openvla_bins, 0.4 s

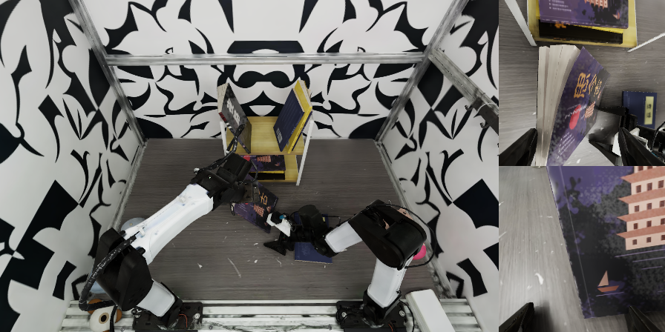R 77 248 923, -82 14 55, 29 -73 62, 84. L -19 90 824, 26 16 95, 96 -12 -24, 77. Camera 891, 0 -62 -78

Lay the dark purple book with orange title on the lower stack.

131 129 128 129 128 130 236 160 122 117 130 107 145 212
